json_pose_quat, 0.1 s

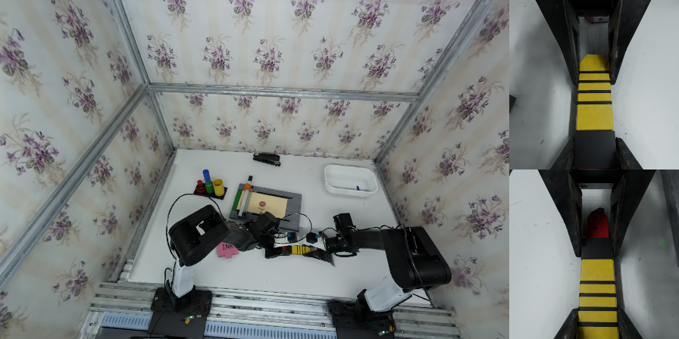R 210 -135 15, 0 79 -61, 100 1 1, 30. L 208 -59 14, 0 -77 -64, -100 0 0, 35. Camera -127 58 889, 65 4 -76, 7 -100 1
{"right": {"position": [0.210, -0.135, 0.015], "rotation": [0.310, -0.632, -0.638, -0.312], "gripper": 0.030}, "left": {"position": [0.208, -0.059, 0.014], "rotation": [0.301, 0.641, -0.639, 0.301], "gripper": 0.035}}

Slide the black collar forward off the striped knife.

{"right": {"rotation": [0.309, -0.632, -0.639, -0.312], "gripper": 0.023}, "left": {"position": [0.208, -0.059, 0.015], "gripper": 0.026}}
